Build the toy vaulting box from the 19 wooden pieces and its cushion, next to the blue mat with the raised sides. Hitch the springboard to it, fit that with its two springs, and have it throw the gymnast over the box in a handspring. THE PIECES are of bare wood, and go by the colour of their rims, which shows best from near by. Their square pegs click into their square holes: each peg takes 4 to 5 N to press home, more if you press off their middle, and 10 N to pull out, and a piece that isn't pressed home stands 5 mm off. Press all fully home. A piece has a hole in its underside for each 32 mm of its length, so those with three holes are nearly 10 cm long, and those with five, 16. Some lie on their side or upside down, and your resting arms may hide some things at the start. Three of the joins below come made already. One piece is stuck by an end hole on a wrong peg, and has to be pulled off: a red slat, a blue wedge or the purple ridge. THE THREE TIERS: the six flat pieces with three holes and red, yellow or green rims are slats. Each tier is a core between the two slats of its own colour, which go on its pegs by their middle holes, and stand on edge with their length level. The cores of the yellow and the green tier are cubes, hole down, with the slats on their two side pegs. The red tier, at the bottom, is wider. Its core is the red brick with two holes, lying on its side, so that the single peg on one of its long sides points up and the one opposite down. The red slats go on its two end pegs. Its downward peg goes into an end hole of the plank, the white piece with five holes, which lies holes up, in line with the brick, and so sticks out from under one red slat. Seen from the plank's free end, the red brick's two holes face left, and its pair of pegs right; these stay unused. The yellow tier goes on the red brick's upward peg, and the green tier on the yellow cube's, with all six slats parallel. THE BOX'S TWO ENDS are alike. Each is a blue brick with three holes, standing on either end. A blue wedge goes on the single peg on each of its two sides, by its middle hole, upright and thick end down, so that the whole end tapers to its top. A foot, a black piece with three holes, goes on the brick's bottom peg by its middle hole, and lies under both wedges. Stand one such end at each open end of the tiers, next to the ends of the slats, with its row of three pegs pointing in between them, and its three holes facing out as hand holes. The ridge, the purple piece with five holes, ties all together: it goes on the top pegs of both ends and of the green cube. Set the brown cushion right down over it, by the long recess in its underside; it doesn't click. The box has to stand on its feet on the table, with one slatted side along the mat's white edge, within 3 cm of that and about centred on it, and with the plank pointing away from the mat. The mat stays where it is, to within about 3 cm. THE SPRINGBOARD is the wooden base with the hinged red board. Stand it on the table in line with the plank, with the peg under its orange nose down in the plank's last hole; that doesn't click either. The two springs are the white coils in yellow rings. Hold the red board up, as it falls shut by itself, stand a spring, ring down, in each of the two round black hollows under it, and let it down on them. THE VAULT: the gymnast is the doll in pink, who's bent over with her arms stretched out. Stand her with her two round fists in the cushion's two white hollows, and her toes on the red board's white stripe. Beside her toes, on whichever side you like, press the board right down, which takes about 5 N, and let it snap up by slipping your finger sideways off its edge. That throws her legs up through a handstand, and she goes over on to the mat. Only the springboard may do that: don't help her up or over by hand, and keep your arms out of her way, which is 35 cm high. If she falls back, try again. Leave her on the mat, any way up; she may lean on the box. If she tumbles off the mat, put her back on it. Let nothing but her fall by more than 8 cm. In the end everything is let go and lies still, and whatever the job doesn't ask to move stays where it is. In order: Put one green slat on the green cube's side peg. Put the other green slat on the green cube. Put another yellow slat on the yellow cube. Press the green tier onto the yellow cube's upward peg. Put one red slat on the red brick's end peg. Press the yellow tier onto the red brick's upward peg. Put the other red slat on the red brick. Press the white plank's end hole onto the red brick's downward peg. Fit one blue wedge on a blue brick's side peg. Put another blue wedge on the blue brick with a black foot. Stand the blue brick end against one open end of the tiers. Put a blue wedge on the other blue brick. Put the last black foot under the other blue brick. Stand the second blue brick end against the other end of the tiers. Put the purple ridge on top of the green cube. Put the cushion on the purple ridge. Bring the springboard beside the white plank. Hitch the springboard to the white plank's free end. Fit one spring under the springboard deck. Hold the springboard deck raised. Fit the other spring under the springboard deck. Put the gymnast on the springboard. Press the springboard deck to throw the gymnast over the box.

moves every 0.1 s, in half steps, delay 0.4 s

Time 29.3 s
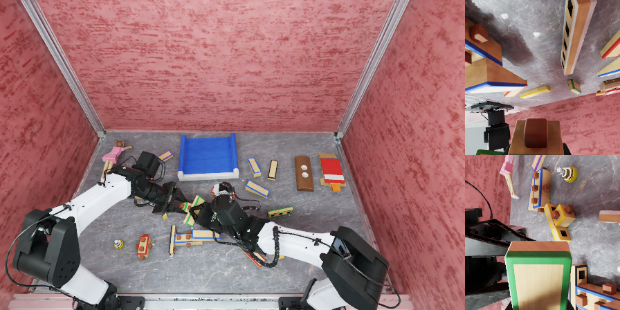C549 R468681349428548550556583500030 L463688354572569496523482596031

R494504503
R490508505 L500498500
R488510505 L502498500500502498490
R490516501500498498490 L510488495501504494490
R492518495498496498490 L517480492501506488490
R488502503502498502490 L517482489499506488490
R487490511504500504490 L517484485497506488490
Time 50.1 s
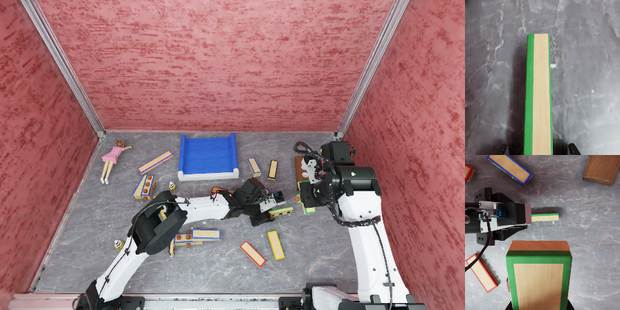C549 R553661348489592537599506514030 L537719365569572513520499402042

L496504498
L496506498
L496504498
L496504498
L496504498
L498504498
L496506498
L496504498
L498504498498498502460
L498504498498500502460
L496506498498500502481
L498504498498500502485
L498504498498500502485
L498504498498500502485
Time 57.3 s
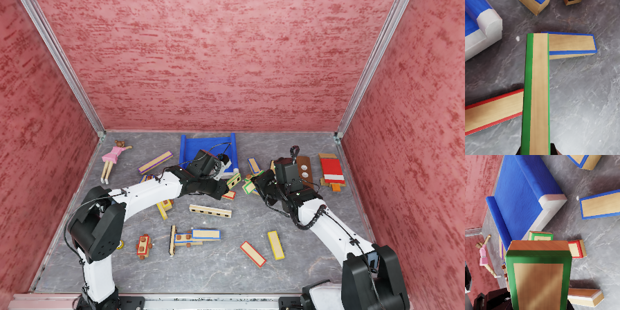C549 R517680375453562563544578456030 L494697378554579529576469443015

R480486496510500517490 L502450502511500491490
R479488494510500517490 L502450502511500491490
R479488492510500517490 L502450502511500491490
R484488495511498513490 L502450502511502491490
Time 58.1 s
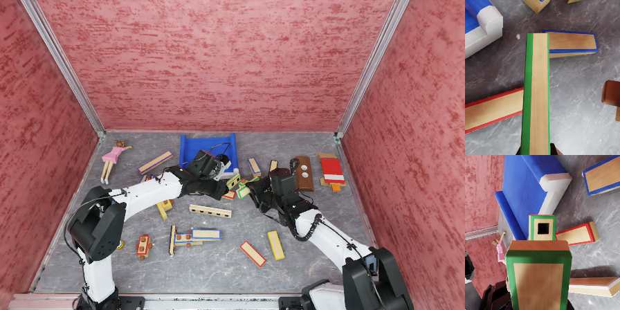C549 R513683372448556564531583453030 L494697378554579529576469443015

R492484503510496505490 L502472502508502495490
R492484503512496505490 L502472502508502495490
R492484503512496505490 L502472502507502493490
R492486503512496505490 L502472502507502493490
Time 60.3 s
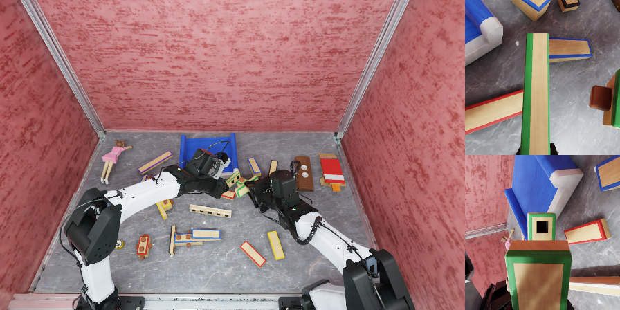C549 R512680372445551566528586457030 L494694378555578531576469443015

L502478504508502495490
L502482504506502496490
L502486504506502497490
L502486504506502497490
L506486499
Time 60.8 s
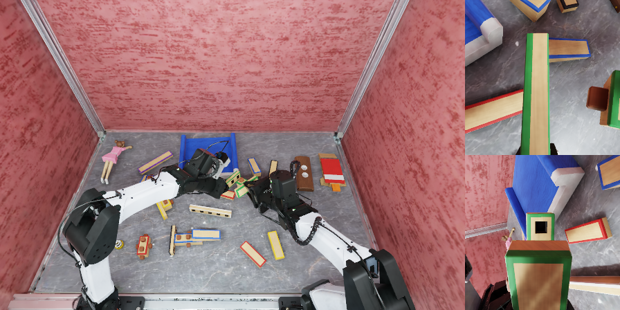C549 R512680372445551566528586457030 L494693378555577531576469443015

L510484499
L514482497
L516480495504500500490
L514480497
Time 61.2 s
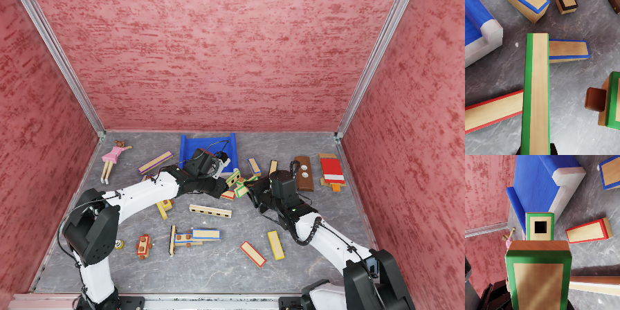C549 R511680372445551566529586458030 L494693378555577531576469443015

L510478501
L506478505
L505476510
L505478510
L505476510
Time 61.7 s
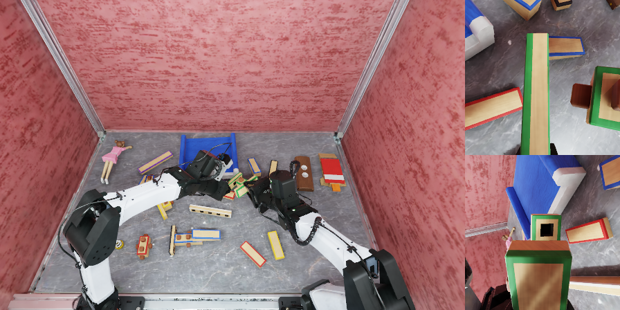C549 R511680372445551566529586458030 L496693376555578530575470441015

L505478508
L505478508
L505478508
L505478508
L507478507
L505480508
L504484506
L502488502
L502490502
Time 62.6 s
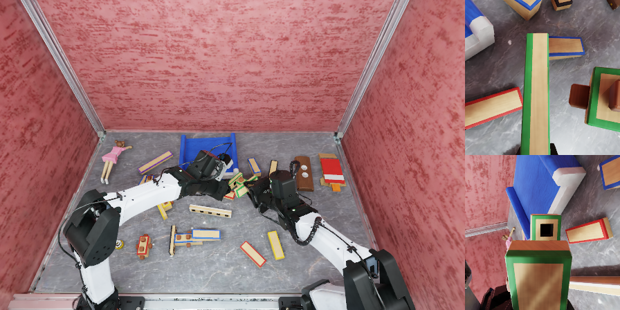C549 R511680372445551566529586458030 L496693376555578531576470442015

L502490502
L502490502
L502490502
L502490502
L502490502
L502490502
L500492500
L500496500
hold
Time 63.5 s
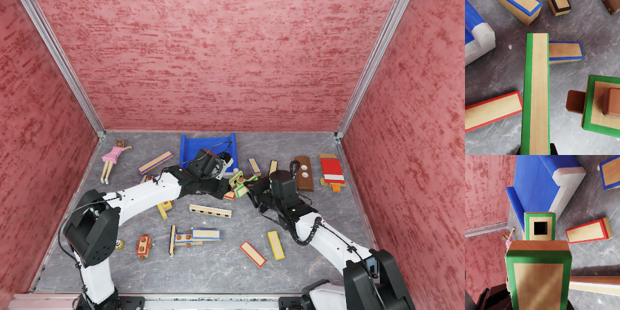C549 R511680372445551566529586458030 L496692377555577532576470442015

hold
hold
L501498494
L505494488
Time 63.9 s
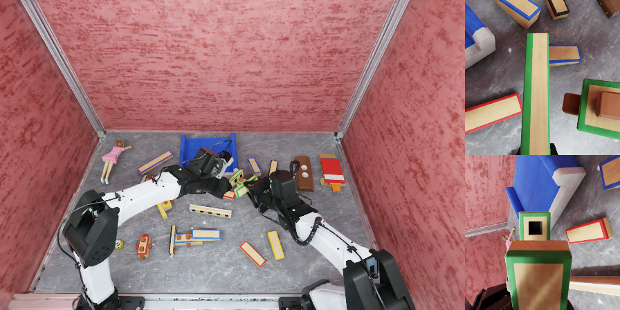C549 R511680372445551566529586458030 L496690377555577532576470442015

L511492483
L513490483500502498490
R500504500498500500490 L522482480499506494490
R498508498 L532474475501512488490
R492500499500496502490 L536480473499514488490
R486492499502494504490 L542484472499516488490
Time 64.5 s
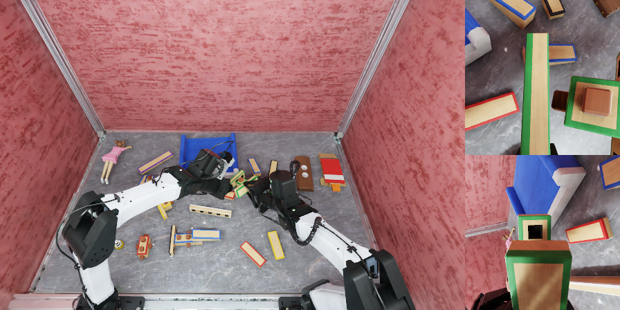C549 R511680372445551566529586458030 L498689375555577533576470442015

R482484500504492506490 L546488472499518488490
R478478500507490507490 L550492470499518488490
R472470500509488509490 L555496467497520488490
R468462499511486511490 L559500465497520488490
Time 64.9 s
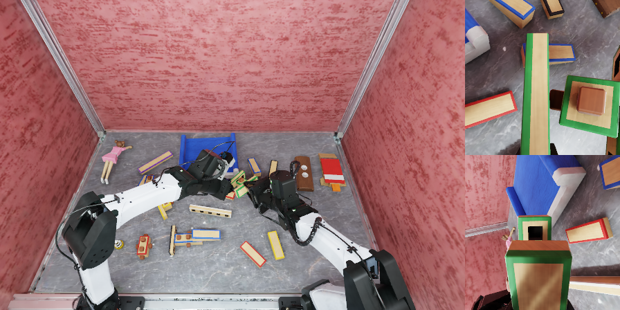C549 R511680372445551566529586458030 L498689375555577533576470442015

R465476491505482512490 L564486474501520484490
R462490481499480510490 L569472484506520479490
R462488481499480510490 L569472484506520479490
R462490479499480510490 L569472484506522479490
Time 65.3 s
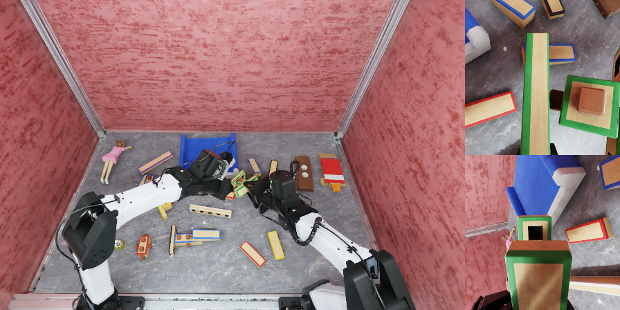C549 R511680372445551566529586458030 L498689375554577533577471443015

R468466497509484511490 L559498467497524486490
R473444512519490512490 L550522450487526493490
R475440516521492512490 L548530446485526493490
R475440516521492512490 L548530448486524495490
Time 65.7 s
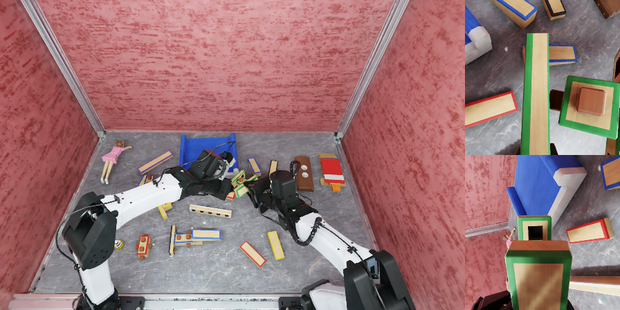C549 R511680372445550566529586459030 L498689375554577534577471443015

R475442516521492512490 L546530450486524495490
R472454506515488511490 L549516458486532481490
R468468499509486511490 L553504467487540467490
R472472498507488509490 L551502467485544461490
R476480500505490508490 L549504468484548459490
R480488498503490506490 L549504468486548459490
R484496497500492504490 L547504468488550457490
R492510497496496500490 L555486459493548460490
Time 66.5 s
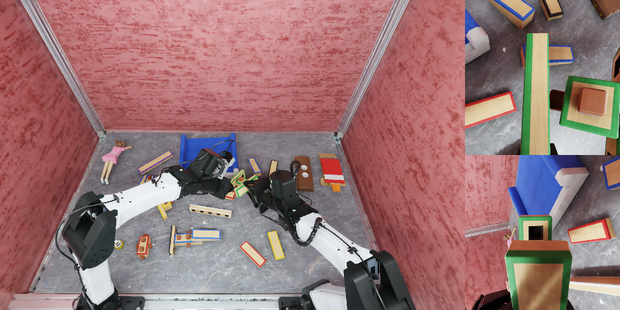C549 R511679372445549567528587459030 L498688375559575530574465442015

R498520496492498499490 L558472451497544464490
R500524496492500497490 L560468449501540470490
R498524496492498497490 L565462442497540470490
R498526496490498497490 L569456438495542468490
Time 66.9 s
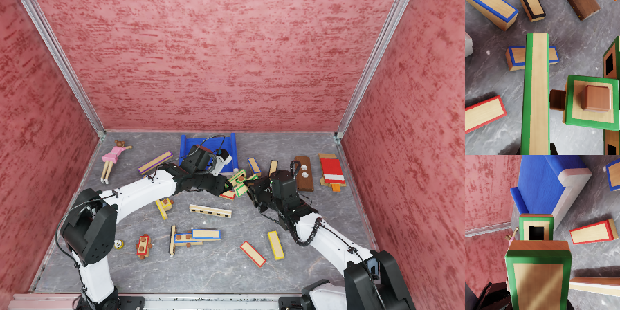C549 R511679372445549567528587460030 L497689376570569520564454438015

R498528496490498497490 L571452434493544466490
R497528494490498497490 L574448429491544467490
R497528494490498497490 L574448429489546467490
R497530494490498497490 L576448431501542466490
R498530496490498497490 L578452431513538465490
R498532496490498497490 L576454431508544457490
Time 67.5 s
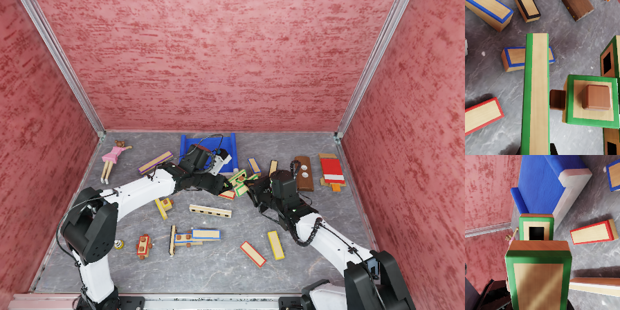C549 R511679372445549567528587460030 L497689376570569519563453438015

R496530494490498497490 L570454432504552451490
R494522497492496499490 L567444434503554464490
R492522497492496499490 L567440436504556476490
R494524497492496499490 L569442434502548474490
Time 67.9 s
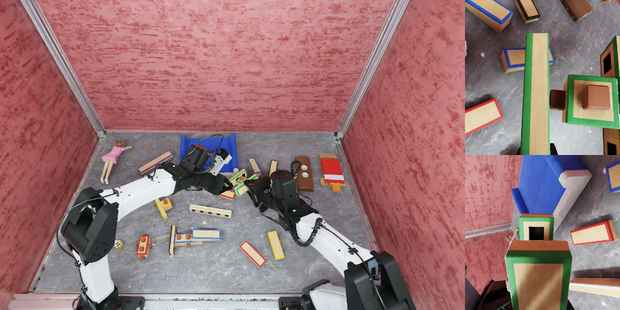C549 R512680372446550567529587459030 L498690376571567520562453437015

R496524498492498497490 L573444434499542468490
R496528496490498497490 L572448432499540466490
R496528496490498497490 L572448432499540466490
R496528496490498497490 L572450432499540466490
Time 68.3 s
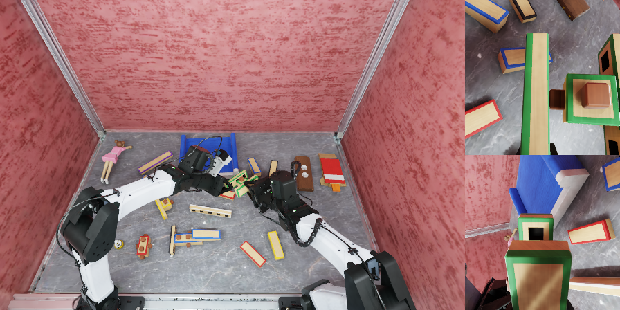C549 R512679372445549568528587460030 L498689376571568518560454435015

R496528496490498497490 L572450432501540466490
R496528496490498497490 L572450432501542466490
R496528496490498497490 L572450432501542466490
R494528497490498497490 L572448432501542466490
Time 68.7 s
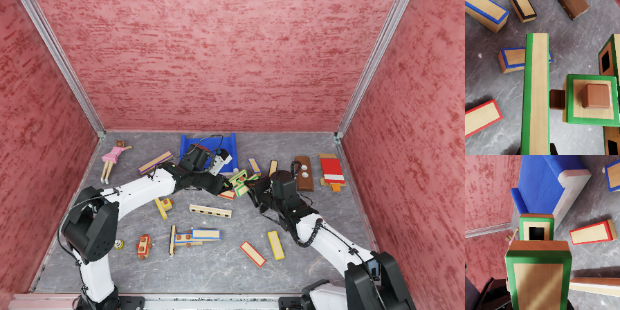C549 R512679372445549568528587460030 L498689376571568518561453436015

R494528497490498497490 L572448432501542466490
R496524498490498497490 L561462443500534472490
R496522498492498499490 L550476456500528476490
R498518498492498499490 L537490467498520482490
R498514500494498499490 L524504480497514488490
R498512500494498499490 L507514493499508494490
R498510500 L491522509500502500490
R498510500494498499490 L491524509505494510490
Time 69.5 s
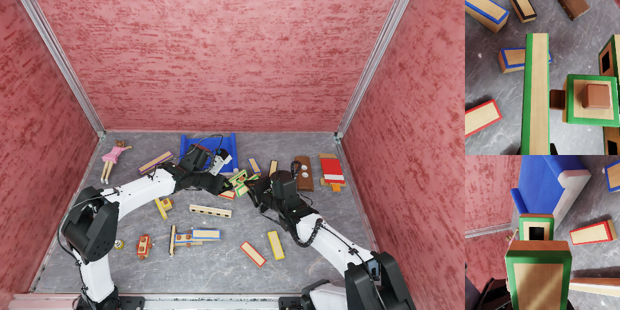C549 R512679372445549568528587460030 L498689376572567518561453436015

R498512500494498499490 L493524507510486521490
R498512500494498499490 L492518503513478529490
R498510500494498499490 L490508495513474533490
R498510500494498499490 L491496493510480525490
R498510500494498499490 L490488499507484515490
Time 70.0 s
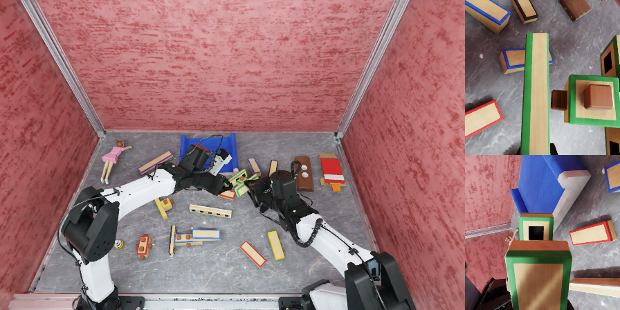C549 R512679372445549568528587460030 L497690377569569521564456437015

R498512500494498499490 L496488498504492506490
R498512500494498499490 L503490494
R498514500494498499490 L519486484500504496490
R496516498494498499490 L532478477499512490490
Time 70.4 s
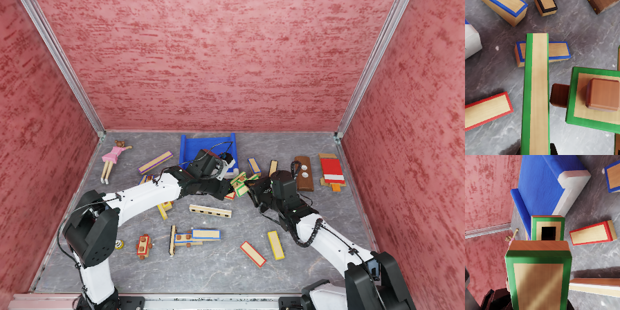C549 R512679372445549568528587460030 L498690375557576531574469440015

R490508499496496500490 L536482477499514490490
R484500499498492504490 L540488476499514490490
R480492500501490506490 L546492474499516490490
R476484500503488508490 L550496474499518488490
